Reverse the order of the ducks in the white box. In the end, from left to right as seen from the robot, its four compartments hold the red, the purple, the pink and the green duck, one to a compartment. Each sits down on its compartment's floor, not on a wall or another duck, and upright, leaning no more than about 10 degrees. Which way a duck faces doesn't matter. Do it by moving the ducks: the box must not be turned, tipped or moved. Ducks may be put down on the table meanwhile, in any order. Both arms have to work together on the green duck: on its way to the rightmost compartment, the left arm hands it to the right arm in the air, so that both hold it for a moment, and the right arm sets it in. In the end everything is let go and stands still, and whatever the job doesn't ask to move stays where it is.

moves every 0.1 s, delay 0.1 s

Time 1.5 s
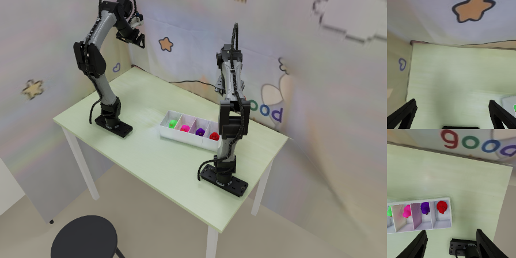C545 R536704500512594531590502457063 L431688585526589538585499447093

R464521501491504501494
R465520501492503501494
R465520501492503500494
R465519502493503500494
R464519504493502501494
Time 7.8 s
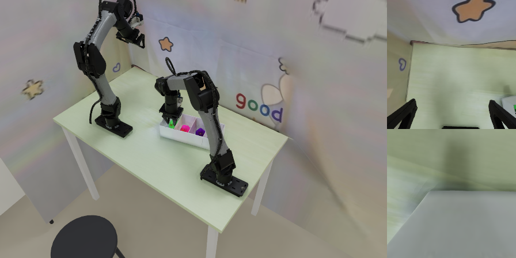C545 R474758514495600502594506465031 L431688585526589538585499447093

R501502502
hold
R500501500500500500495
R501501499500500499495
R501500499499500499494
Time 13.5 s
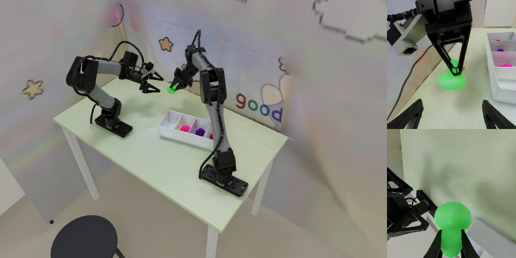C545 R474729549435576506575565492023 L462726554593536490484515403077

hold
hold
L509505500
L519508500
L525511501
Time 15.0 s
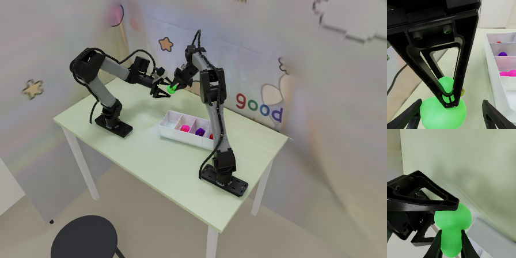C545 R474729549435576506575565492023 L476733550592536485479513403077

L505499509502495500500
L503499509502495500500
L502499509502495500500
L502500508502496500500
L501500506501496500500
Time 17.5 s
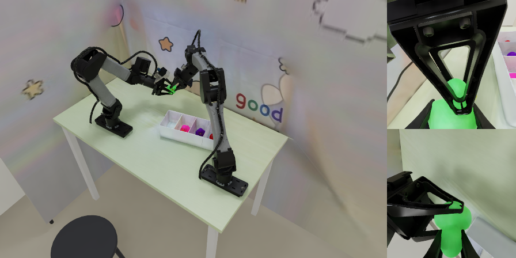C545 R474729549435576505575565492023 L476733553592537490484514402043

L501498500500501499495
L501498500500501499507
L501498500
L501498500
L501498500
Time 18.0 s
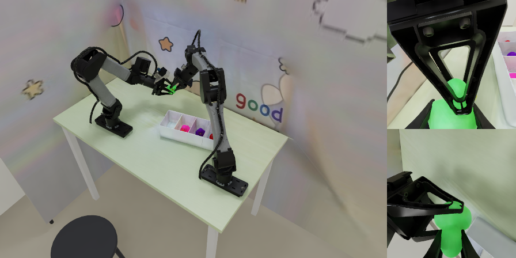C545 R474729549435576506575565491023 L476733553592537490484514402043

L501498500
L501498500
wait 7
R500501500500500499514
R500501500500500499514
R501501500500500499509
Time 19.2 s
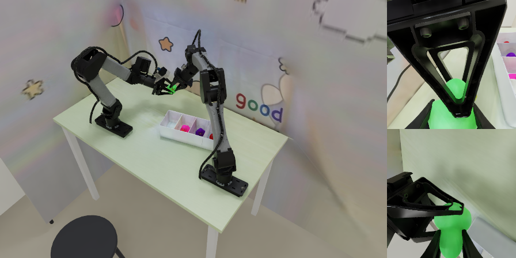C545 R474729549435576506575565491035 L477732552593536488482514403043

L499502502
L498504502501497502500
L498505502501497502500
R504495498 L498505502500497502500
R508490498 L498505503500497502500
R518479495 L498505502500497502500
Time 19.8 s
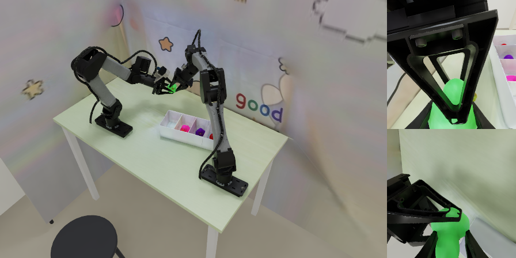C545 R475728549436576507576565492036 L477731552593535488481515403043

R528471491499501499500 L498505502500497503500
R534475479497502496500 L498505501499498502500
R537481468496503492500 L498506499
R533485463496503491500 L498505498
R530488459497503489500 L498505498
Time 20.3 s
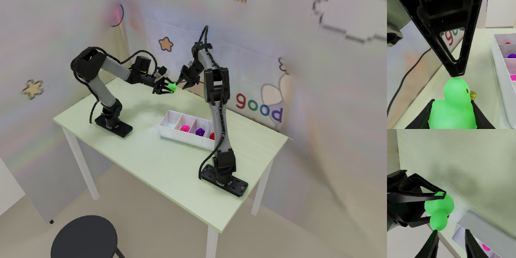C545 R486724545441580506579560488036 L477732553593536490484516403043

R527492460499503488500 L499504498
R529497458498504487500 L499503498
R521495471500503491500 L499502499
R522495473501504490500
R524498471501505489500
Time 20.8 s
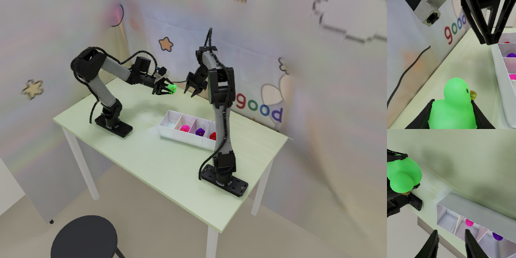C545 R494726532452588504586548483036 L477732553593536490484515402043

R529501463500506487500
R523496473501505491500
R523495474501506490500
R525499472500506489500
R529503462498507487500
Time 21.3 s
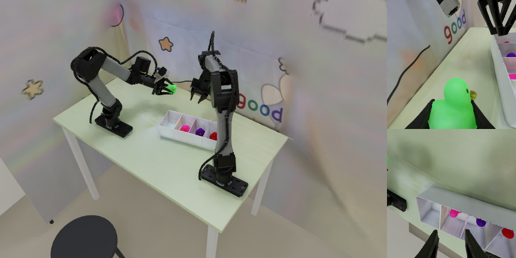C545 R503729521465594504591535479036 L477733553593536490484514402043

R523499470500506490500
R523498471500506490500
R525500469500506489500
R529504462498507487500
R524501470499506490500
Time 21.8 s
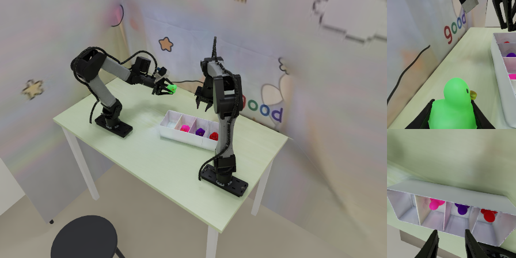C545 R512732507480598503594520473036 L477733553593536490484514402043

R522500474500506490500
R520501475499506491500
R520502472498506491500
R518501475499505492500
R516499478499505493500
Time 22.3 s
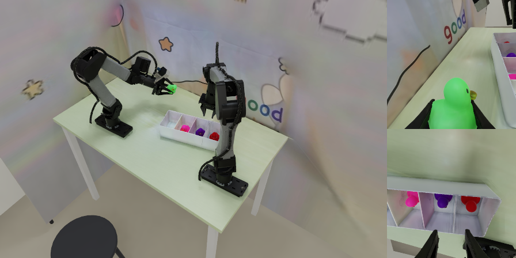C545 R518734500490599502595510470036 L477733553593536490484514402043

R513499480499504494500
R512499483499504495500
R511499483499504495500
R510499483499504496500
R510498483499504496500
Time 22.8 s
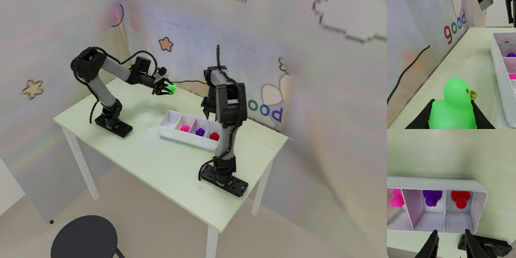C545 R521735497495600502595505468036 L477733553593536490484514402043

R510498483499504496500
R508498485499504497500
R506498486499503498500
R505498488499503498500
R504497489499503498500
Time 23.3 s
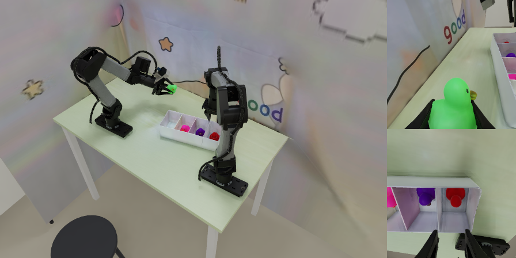C545 R523735495497600502594503467036 L477733553593536490483514402043

R504497490499503499500
R503497490499503499500
R503497490
R502499492
R502500495
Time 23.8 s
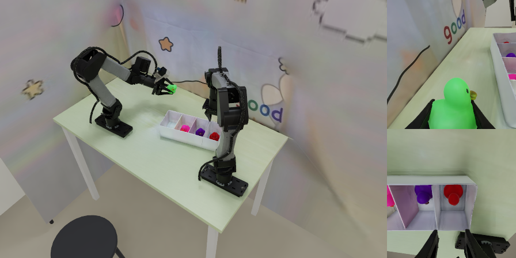C545 R523734493498600502594502465036 L477733553593536490483514402043

R501501497
hold
hold
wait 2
R500510502500500499500
R500521502499501498500
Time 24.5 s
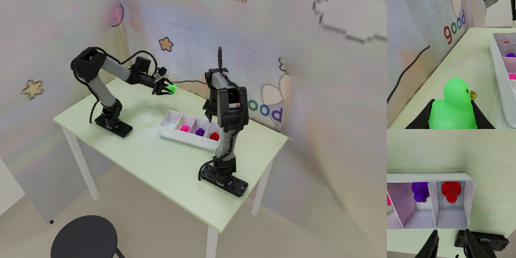C545 R524735492499600500593501464036 L477733553593536490483514402043

R501534504499502497500
R501539508501502497500
R500533511502502498500
R499528513504501499500
R498523515505500500500
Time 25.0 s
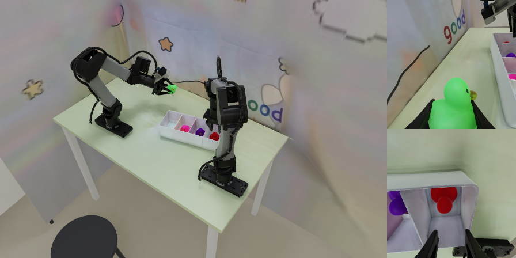C545 R525747490502600496592497461036 L477733553593536490483514402043

R498523512504499500500
R498519510
R498516510503499500495
R498514509503499500495
R498514508
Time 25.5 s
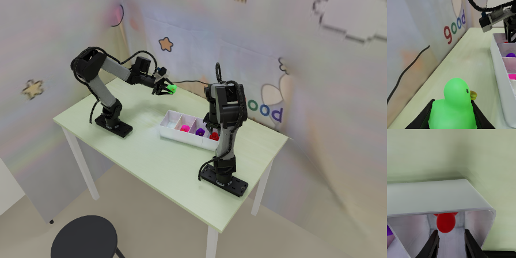C545 R525753491502600498592498461032 L477733553593536490483514402043

R498514507
R499513507
R499513507
R499511506
R499509505
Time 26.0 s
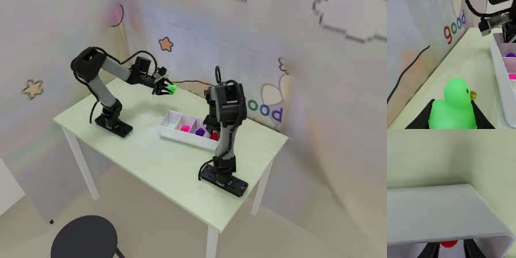C545 R525757492502600499592498461032 L477733553593536490483514402043

R499506505
R499505504
R499505504
R499505504
R499504503
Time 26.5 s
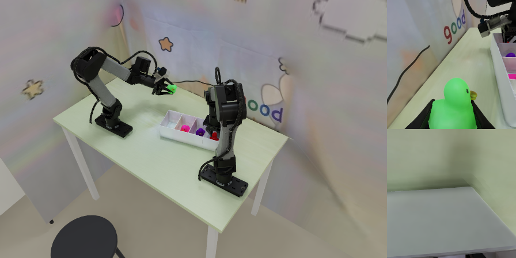C545 R525758493502600500592498461032 L477733553593536490483514402043

R499502502
hold
R499500500500500500495
R499500500499500500495
R499500499499500500494
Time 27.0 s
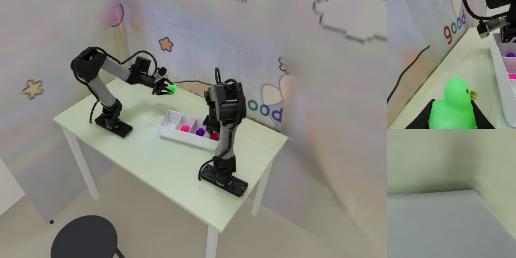C545 R525758493502600500592498461028 L477733553593536490483514402043

R499500500499500500494
R500499500500500500494
R500498500500500500494
R500498500500500500494
R500498500500500500495
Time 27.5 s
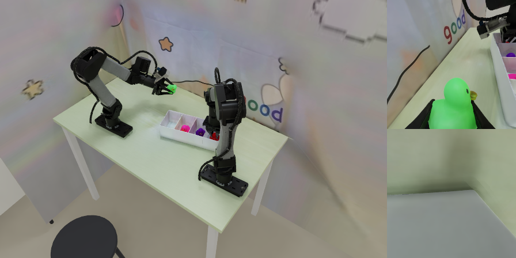C545 R525759493502600499592498461023 L477733553593536490483514402043

R500498500500500500507
hold
hold
hold
hold
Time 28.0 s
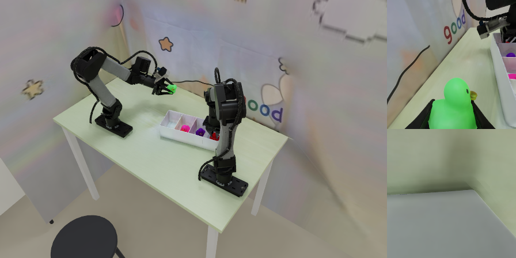C545 R525759493502600499592498461023 L477733553593536490483514402043

R499494500
R499489499
R497476497
R497465494
R497454493
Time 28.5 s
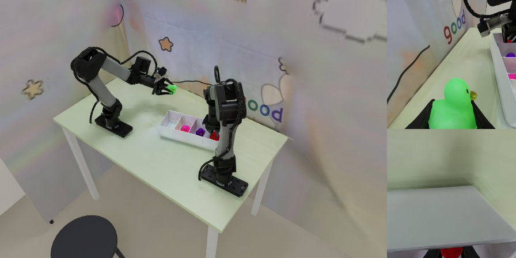C545 R524753493502600499593498463023 L477733553593536490483514402043

R498450490
R498448490
R498447489497501500500
R488457493496501500500
R478467497496501500500
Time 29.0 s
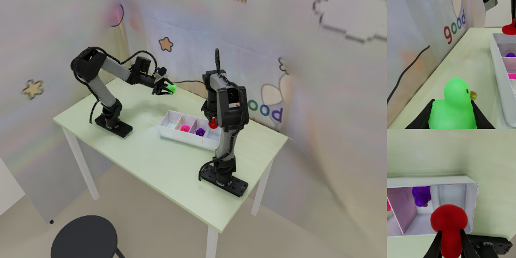C545 R522732494502600503593500463023 L477733553593536490483514402043

R468485501495502500500
R464499506495503500500
R462508509496504500500
R460508512497505500500
R459507516499505501500
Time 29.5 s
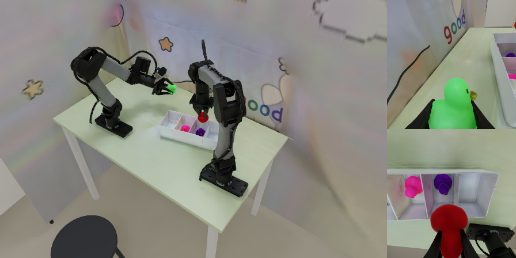C545 R507729497503600499594497466023 L477733553593536490483514402043

R458506518500505502500
R471506512500505502500
R470506513500505502500
R466506514500504502500
R458507518500503502500
